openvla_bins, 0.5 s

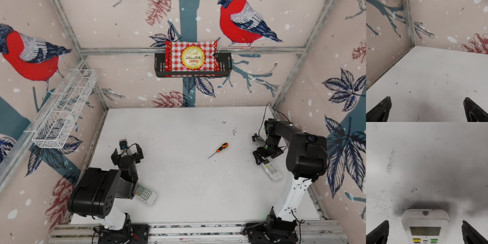R 439 203 955, 6 76 65, 92 -29 25, 93. L -282 130 895, -34 -59 73, 94 -23 25, 93. Camera 884, 0 -64 -77

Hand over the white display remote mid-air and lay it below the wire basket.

128 127 128 128 128 128 255 128 128 128 128 128 128 255
